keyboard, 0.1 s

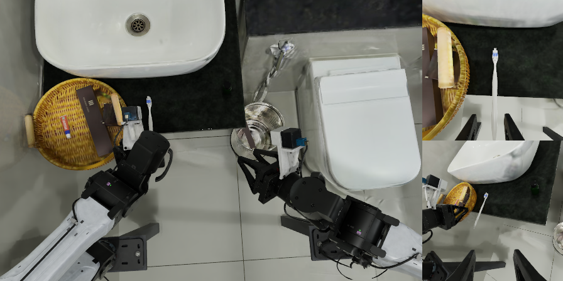R 82 664 81, -65 48 59, 75 52 40, 45. L -162 752 140, -9 77 63, 99 2 11, 33. Camera 837, 0 98 18, 100 0 0

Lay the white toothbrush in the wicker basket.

L> a1 f11 w5 x1
